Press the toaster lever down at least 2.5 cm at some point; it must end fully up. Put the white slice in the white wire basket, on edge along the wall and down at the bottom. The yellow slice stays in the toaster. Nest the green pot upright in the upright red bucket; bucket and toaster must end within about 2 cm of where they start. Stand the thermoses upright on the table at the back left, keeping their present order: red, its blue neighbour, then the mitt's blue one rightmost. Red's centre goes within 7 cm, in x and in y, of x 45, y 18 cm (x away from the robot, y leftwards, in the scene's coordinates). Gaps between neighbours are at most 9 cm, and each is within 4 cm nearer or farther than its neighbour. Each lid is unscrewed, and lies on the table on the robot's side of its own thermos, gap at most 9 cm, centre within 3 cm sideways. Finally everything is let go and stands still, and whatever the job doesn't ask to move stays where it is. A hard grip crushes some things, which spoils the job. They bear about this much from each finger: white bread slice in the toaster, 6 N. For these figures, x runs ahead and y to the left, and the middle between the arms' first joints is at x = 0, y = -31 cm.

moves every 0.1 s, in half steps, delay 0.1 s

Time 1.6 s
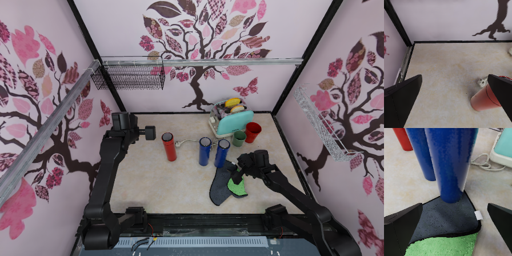C551 R547696345445564554571502570087 L430643368500561579600500499086

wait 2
L508498497500504503500
L531494488497516509500
L563488474495534517500
L588482457495550526500
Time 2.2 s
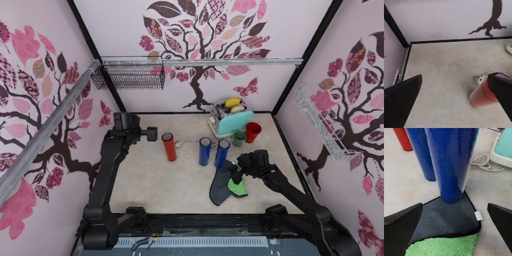C551 R546696345445563554571502570087 L436643366506563578599506488086

L606480438495562534500
L613478420497572538500
L611476401500580541500
L598476386504586542500
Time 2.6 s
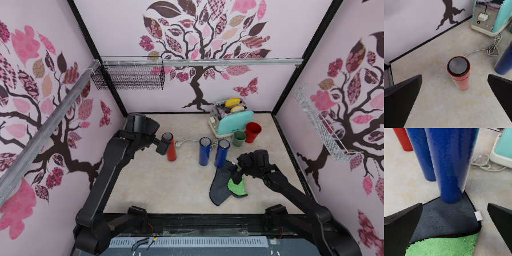C551 R546696345445563554571502570087 L456639353524568569582525448086

L582478376507588542500
L562480374509586539500
L544482382511582535500
L524484393512574531500
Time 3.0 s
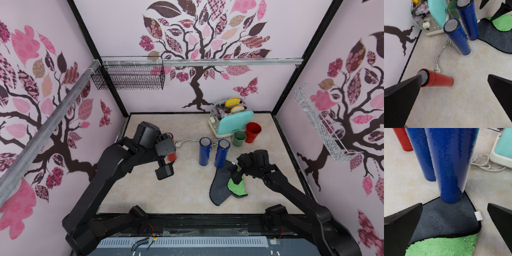C551 R546696345445563554571502570087 L471635328542575552528544415086

L511488411512562525500
L503492433510546518500
L501496462506528508500
L500496483503512503500
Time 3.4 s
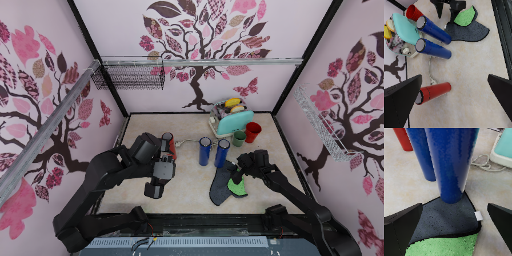C551 R546696345445563554571502570087 L473633312548579539486551415086

L498498496
hold
hold
hold
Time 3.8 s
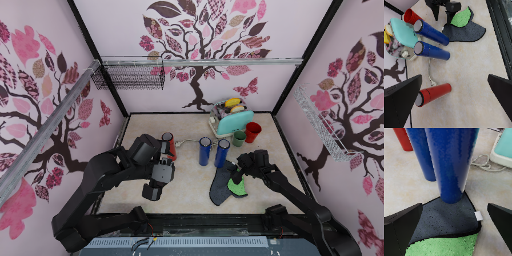C551 R546696345445563554571502570087 L473632311549579538483551416086

hold
R492502506504500504500
R482506513510500510500
R478508518513500512500
R488506513509500508500
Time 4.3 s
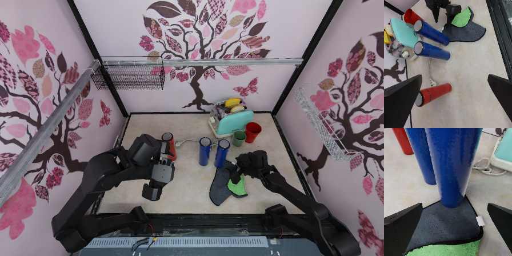C551 R544696347443559557571501570087 L473632311549579538483551416086

R488506513509500508500
R482506519510500512500
R478508520512498514500
R486502514509500508500
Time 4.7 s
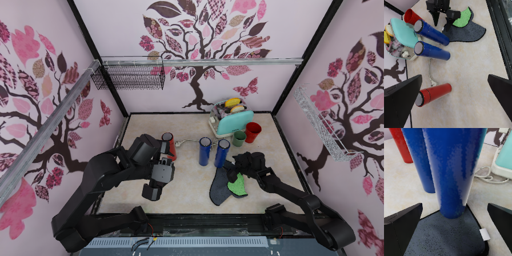C551 R540698351437549561571502571087 L473632311549579538483551416086

R486504512509500508500
R482506516510500510500
R481506520513500512500
R486502514510500510500
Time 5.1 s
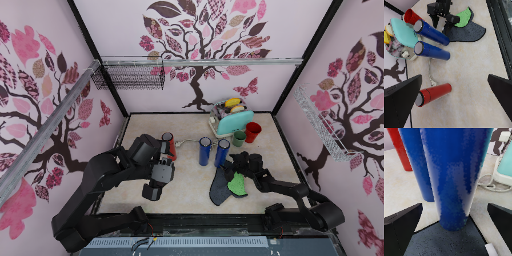C551 R536699354434540564570501571087 L473632311549579538483551416086

R486502514507500510500
R483504517509500511500
R479504522513500512500
R486500514510500510500
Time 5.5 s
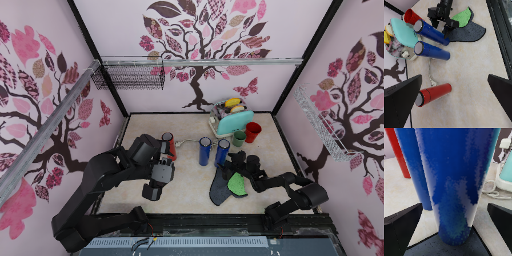C551 R533700358432531566570502571087 L473632311549579538483551416086

R486500514509500508500
R482500519512500511500
R478500520513500512500
R486498514509500508500
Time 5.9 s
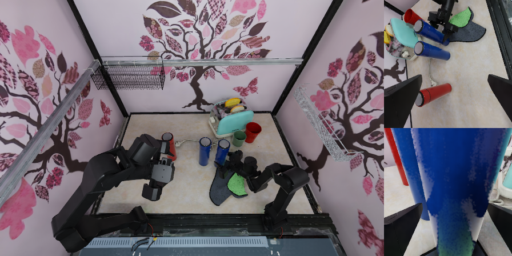C551 R529700361430520568570501572087 L473632311549579538483551416086

R496500507503500503460
R501500501500500500460
R501500501500502500472
R500500500500502500486
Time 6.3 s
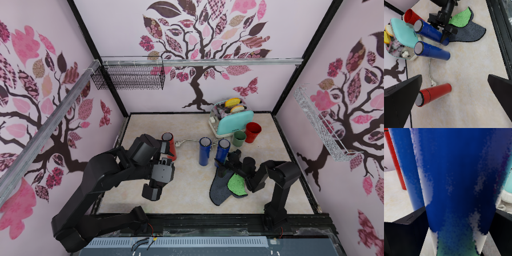C551 R529700362429519568570501572058 L473632311549579538483551416086

R500500500500500500487
R500500500501500501487
R480476472504498496490
R459450444505494489490
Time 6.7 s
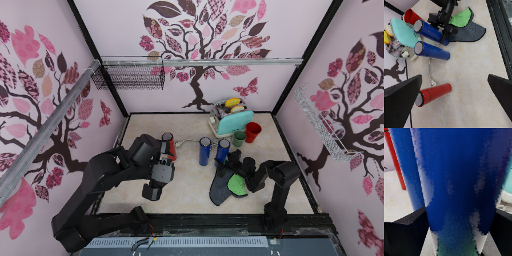C551 R528699360429519568570501572058 L473632311549579538483551416086

R446440432511490477490
R446438438516486471490
R443440441519484468493
R441438443521484470493
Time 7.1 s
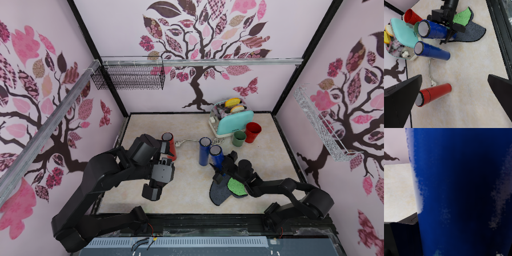C551 R517687347427527563560481578052 L473632311549579538483551416086

R436440445521484470493
R437438448521486470490
R434438451519484468490
R432438452519484468490
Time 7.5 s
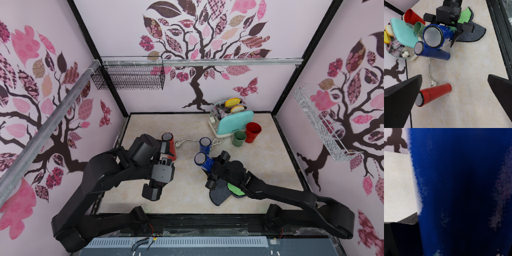C551 R504676337427535558544458580052 L473632311549579538483551416086

R430438455521484470490
R427440455521484470490
R456462474511492483490
R486484492504498496490
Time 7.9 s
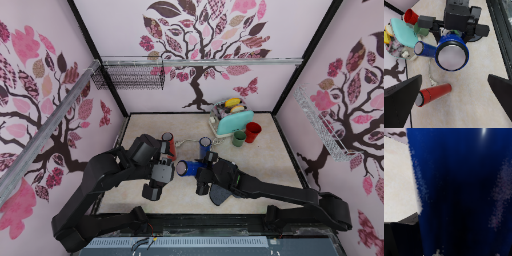C551 R492667329428542555526443578052 L473632311549579538483551416086

hold
hold
hold
hold
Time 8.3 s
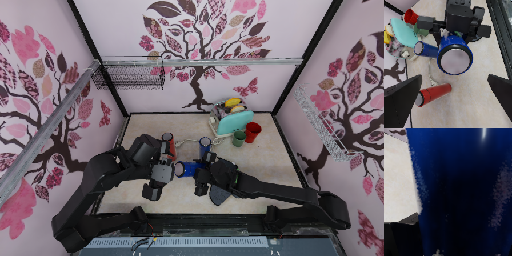C551 R491666329428543555525442578052 L473632311549579538483551416086

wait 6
L509508503
L516516504
L517520505
L516518507
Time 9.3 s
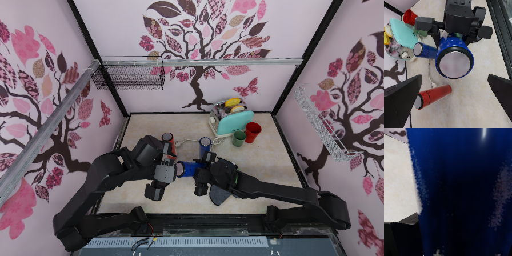C551 R491666329428543555525442578052 L475634311549579538483551416086

L517522508
L514520508
L514520508
L514522508
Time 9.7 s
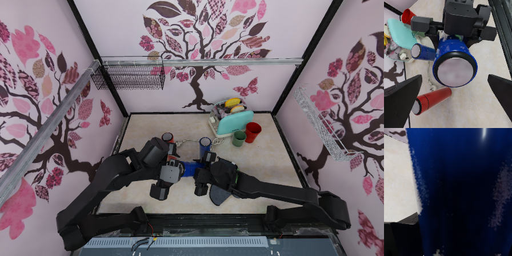C551 R491666329428543555525442578052 L478638313549579538483552416086

L514522508
L513520510
L514522511
L513520510
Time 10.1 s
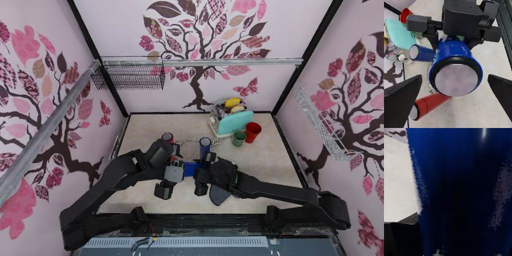C551 R491666329428543555526442578052 L481642315549578538483552416086

L507512504499500501460
L501502501500500500460
L500500500500500500472
L500502500500500500485
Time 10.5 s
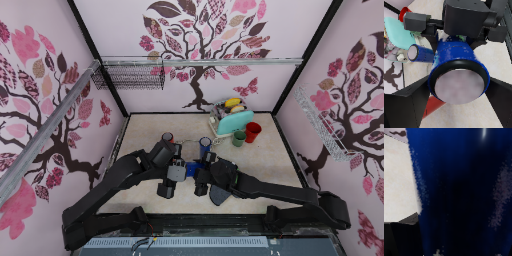C551 R491666329428543555525442578052 L482644316549579538483552416059

L500502500500500500486
L500502500500500500486
L500502500477466484490
L500500500454430464490
L500500500441412455490
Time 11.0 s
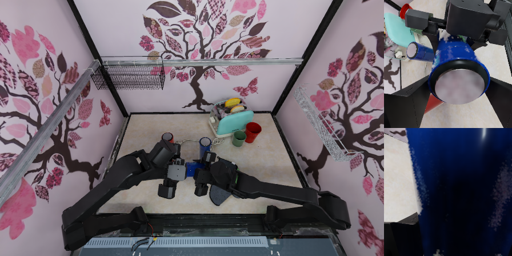C551 R491666328428543555524442578052 L482644315548579538497544410058

L501498501442412453490
L502496504445412453490
L502496504447412455490
L500498506445410456490
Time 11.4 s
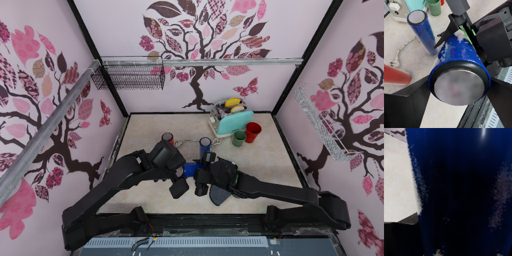C551 R491666329428542555524441577052 L483644314549580535559499419058

L499498507445410456490
L497500509450416460490
R500506500 L497502509454424464490
R500508497 L496502507471450478490
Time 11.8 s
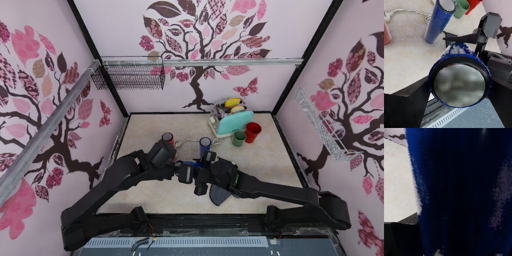C551 R491665329428541555527443578052 L484642314552577536585452479058

R501506499 L495506509484470490490
R500502497 L489496503494486497490
R498502496 L484486496499494501490
R497500494 L481478493
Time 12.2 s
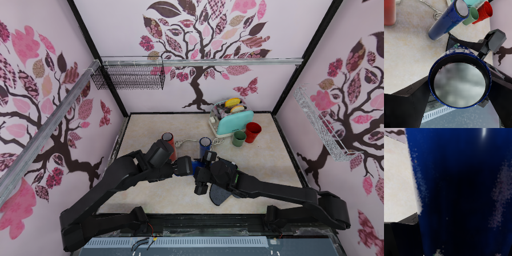C551 R492666330429542556527443577052 L483642314550578536585447496058

R498500496 L481478493
R501506499 L480476492
R500504497 L481476491
R497502494 L490484496
